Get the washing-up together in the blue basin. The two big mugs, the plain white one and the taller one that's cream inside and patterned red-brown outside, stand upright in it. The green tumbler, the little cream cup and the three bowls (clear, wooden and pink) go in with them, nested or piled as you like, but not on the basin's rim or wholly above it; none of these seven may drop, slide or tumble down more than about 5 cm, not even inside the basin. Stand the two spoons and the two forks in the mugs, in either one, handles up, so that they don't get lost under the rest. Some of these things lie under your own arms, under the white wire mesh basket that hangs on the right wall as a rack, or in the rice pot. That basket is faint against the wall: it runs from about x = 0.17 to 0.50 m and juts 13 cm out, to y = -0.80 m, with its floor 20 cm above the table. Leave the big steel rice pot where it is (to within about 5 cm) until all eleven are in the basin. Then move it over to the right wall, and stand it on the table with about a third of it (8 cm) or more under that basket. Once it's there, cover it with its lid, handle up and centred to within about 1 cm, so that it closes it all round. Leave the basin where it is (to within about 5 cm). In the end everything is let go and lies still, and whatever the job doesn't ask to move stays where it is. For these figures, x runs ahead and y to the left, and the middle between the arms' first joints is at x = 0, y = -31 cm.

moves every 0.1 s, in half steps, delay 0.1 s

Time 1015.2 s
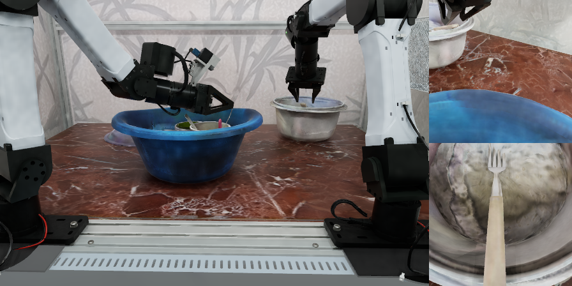C518 R570541478519586548592501461042 L512537434593525526530487405032

R492522491498498498500 L504490497
R493518495 L502490500
R493512497 L502490500
R493512497 L500490500
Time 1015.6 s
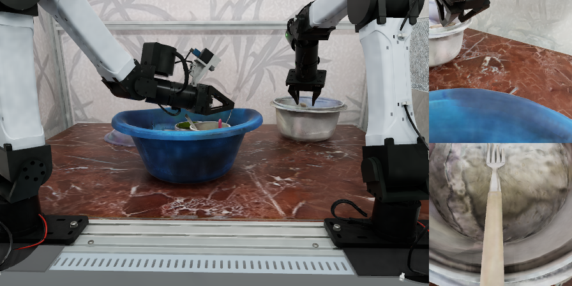C518 R570542478519586548592501461042 L512537433593525525529486405032

R493512495 L500492500
R493512495 L500492502
R493512495 L500492502
R495512497 L500494502
R498508498 L498496500
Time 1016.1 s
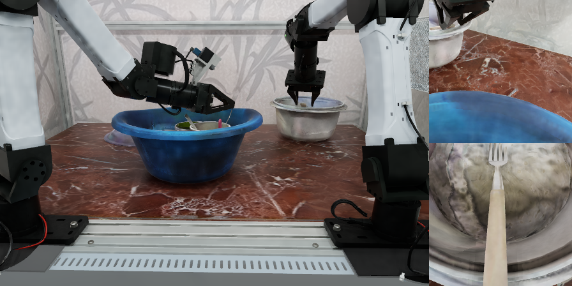C518 R569543477519586548592501461042 L512536434594525525529486405032

R502506500
R502504500
R502504500
R502504500
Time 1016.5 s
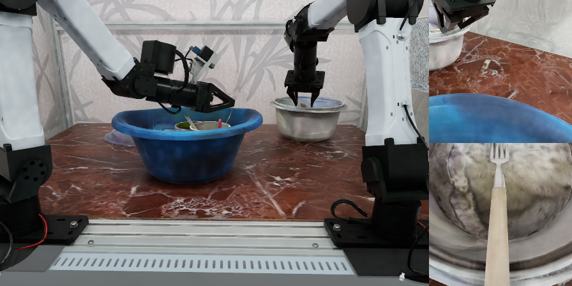C518 R569543477519586547592501461042 L512536434594524525529486405032

R502504500
R502504500
R502504500
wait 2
R500502500500500500460
R500502500500500500460
R500502500498500500481
R500502500498500500486
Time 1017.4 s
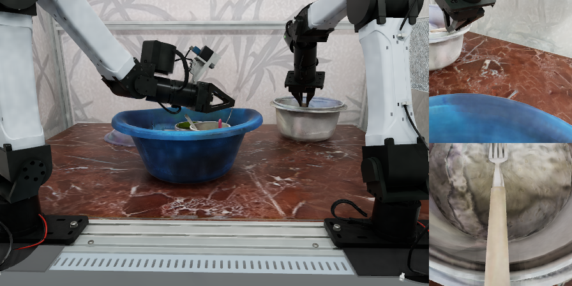C518 R569543477519586547592501461015 L512536434594524525529486405032

R500502500498500500486
R500502500498500500486
hold
hold
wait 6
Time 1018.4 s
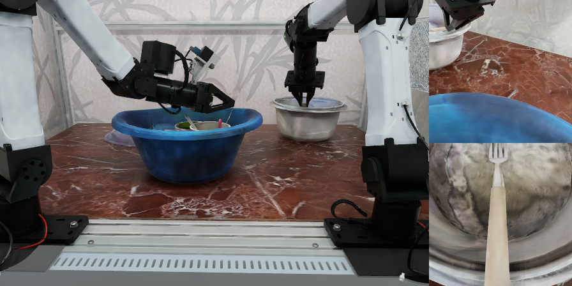C518 R569543477519586547592500461015 L512536433594524525529486405032

hold
R502478489496500501490 L500482498496500503517
R502456479490500500490 L497466496491500506517
R492428471489506508490 L492436502493498506509
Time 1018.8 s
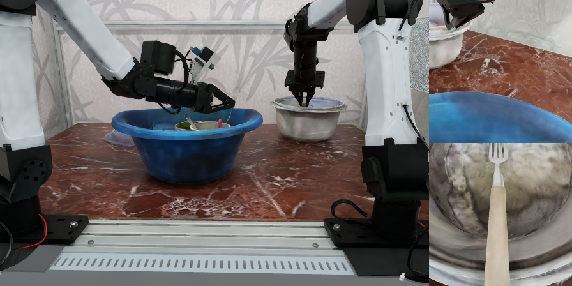C518 R569541476520587545592499461015 L512536433593526525529485406048

R479410467491510518490 L490410510497496505500
R465418456491514524490 L478420525497490505500
R454434444487514527490 L462446536494484509500
R447448437486514529490 L451472549490478512500
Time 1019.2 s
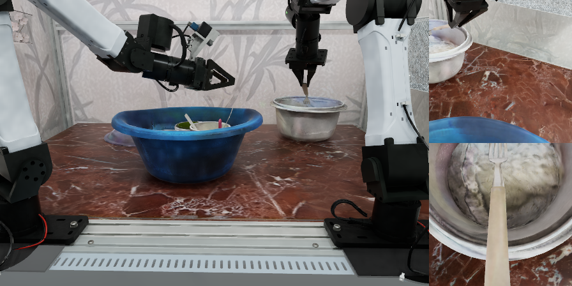C518 R566526474514589544590506458015 L510521435593525528532486406048

R457466448486512523490 L461488539490482512500
R455462448489512525490 L458488543494480509500
R450458445491514528490 L449486551498478509500
R441450442492514532490 L438482566500472508500
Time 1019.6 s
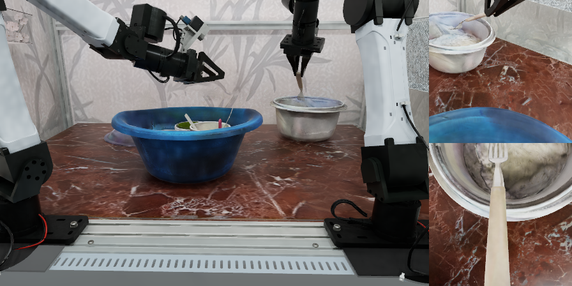C518 R559519467506592539587514453015 L503521441588531536543483411048

R451458451495512527490 L450478555501478506500
R450454447497514527490 L451484553501480506500
R445452442498514531490 L448492553502478508500
R436438433499516535490 L437498564500474508500
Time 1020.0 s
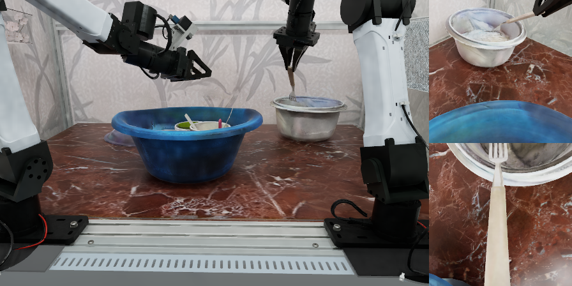C518 R552517461498594533583520447015 L494520450582534547554484417048

R448436445504512530490 L451496553502480508500
R449434441502514530490 L451500553500480508500
R448442435498514531490 L450510555500480508500
R438444427495514534490 L437518564498476509500
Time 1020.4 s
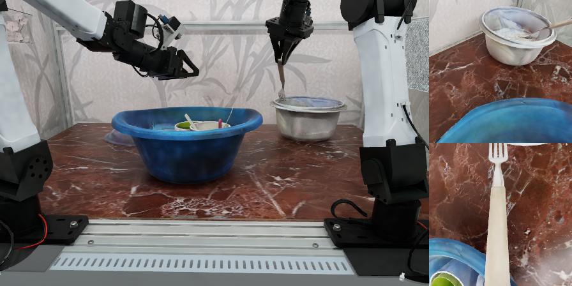C518 R543511454488594532577529443015 L485520457575536556564485424048

R450450437498512529490 L450520555496480509500
R450446437496512531490 L450520553496480509500
R448444437496514531490 L448518555498478509500
R439440431493514534490 L435522564498474509500
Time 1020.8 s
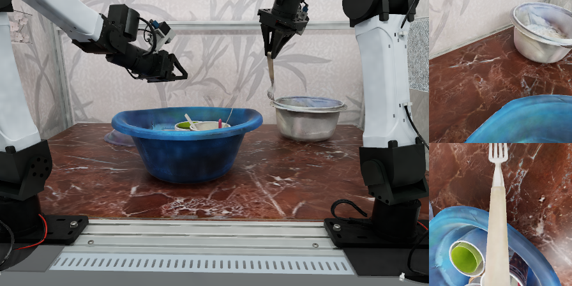C518 R535506446478593528570535438015 L476524464566540563573486433048

R449446441496512529490 L448520555498478509500
R447444441494512532490 L446516556498478509500
R445444442492514532490 L443514561500476508500
R432440438491512536490 L432518569500472508500
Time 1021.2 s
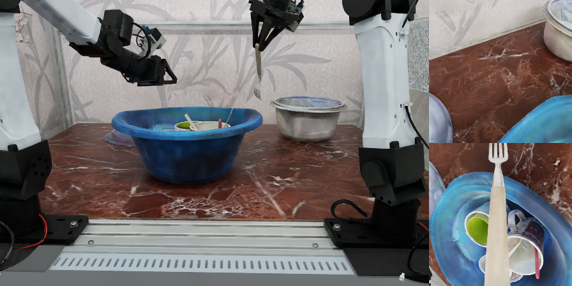C518 R526502439469592525563540433015 L467527471557543570581487442048

R447448448492510530490 L446518556500478508500
R448452447488510529490 L446518556499478506500
R444452444486512529490 L445514560503476505500
R432454438482510532490 L435516570503472505500
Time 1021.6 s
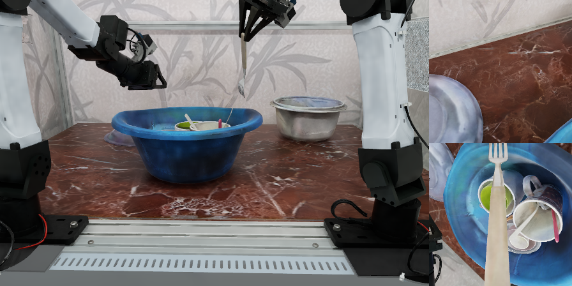C518 R517495432458588523554545429015 L458531478546546575588489453048

R430470426473510530490 L431524571503470505500
R434478424467510527490 L430528569503470505500
R445480431470510522490 L441522561503472505500
R452492426467508517490 L446528558503472505500
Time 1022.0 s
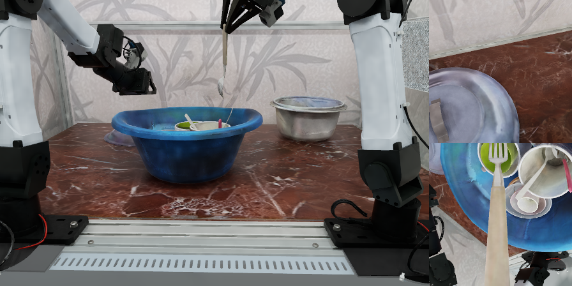C518 R506493422449585513548540422015 L448538486533549581594492466048

R459504420466506511490 L451534559503472505500
R472506434471504508490 L461526549503478504500
R482518453478502504490 L464534544503478504500
R488522470487500505490 L466536542503478504500
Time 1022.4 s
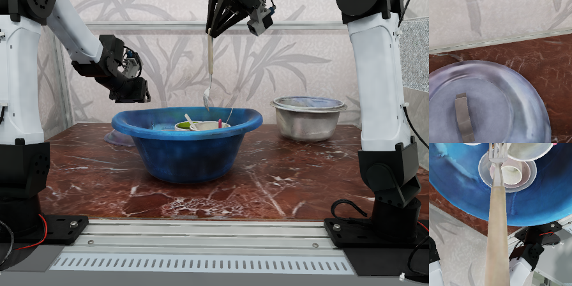C518 R500497413448586500547528416015 L443544490523551583597495476048

R491538486490500502490 L468542543503478504500
R489542498495498503490 L467550539501476504500
R492550510496500503490 L472540534503480504500
R493554516499500504490 L478528531504482501500
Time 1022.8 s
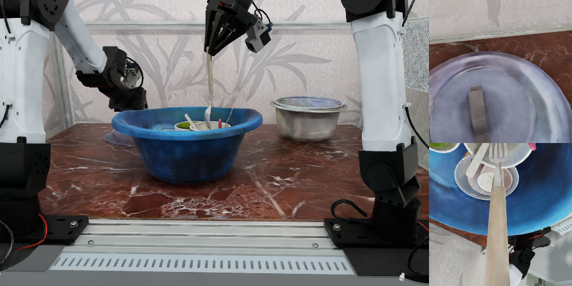C518 R499508413453588493548519414015 L439553494514552584599498485048

R493550518501500506490 L483522528504486501500
R495528515504500507490 L488516523504488501500
R497518513506500509490 L491516518502490502500
R498514509506498509490 L493516518502492500500
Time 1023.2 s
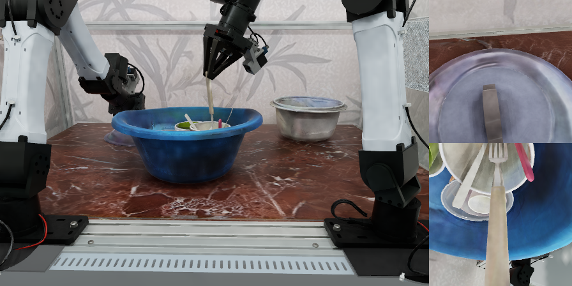C518 R499518415455589491548515413015 L437555495509551586599499490048

R501520506504498507490 L493518516500494500500
R501514506504498507490 L495520513
R501508504504498507490 L497518513
R500504502504498507490 L498514513500496500500
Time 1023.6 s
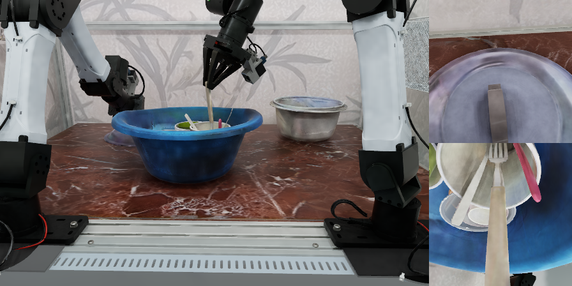C518 R499523417456589490548514413015 L436556496507551586600500491048

R500504500504498507490 L498516513
R502504500504498507490 L498516513
R502504500504500507490 L496518511
R502500500504500507490 L498518511500496500500
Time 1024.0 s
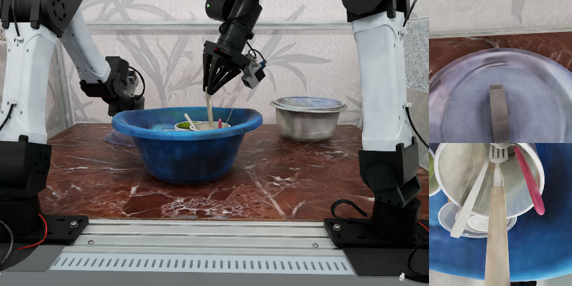C518 R499526417457590490548514413015 L436557496507551586600500492048

R502494498504498507490 L498516511
R502488498504498507490 L498516509
R501486496504498507490 L500516508
R503486495502500508490 L500516508
